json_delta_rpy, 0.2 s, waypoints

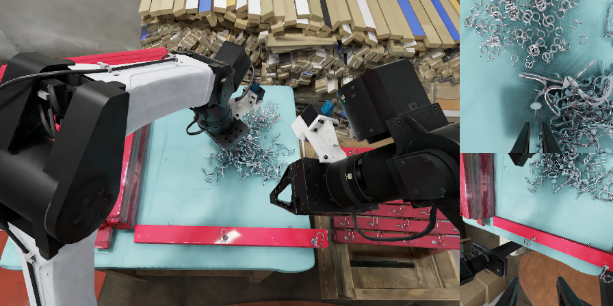R 196 -78 177, 12 51 -85, 13 -86 -50, 41. L 389 16 29, 14 -14 -98, -73 -68 -1, 14. Camera 56 5 569, 48 1 -88, 1 -100 0

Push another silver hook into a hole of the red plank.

{"right": {"position": {"x": -0.1, "y": 0.2, "z": -0.3}, "rotation": {"roll": 0.1, "pitch": 0.1, "yaw": 0.0}, "grip": 0.44}, "left": {"position": {"x": -0.1, "y": -0.5, "z": -17.1}, "rotation": {"roll": 0.3, "pitch": 0.8, "yaw": 0.7}, "grip": 0.14}}
